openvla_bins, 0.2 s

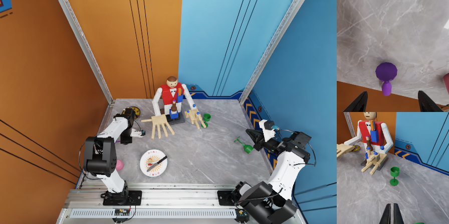R 408 98 702, -52 -45 73, 84 -45 32, 5. L -277 172 896, -29 55 79, 16 84 -52, 68. Camera 885, -1 -64 -77

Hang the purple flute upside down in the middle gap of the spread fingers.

128 128 128 128 129 127 14 127 129 133 126 124 134 187
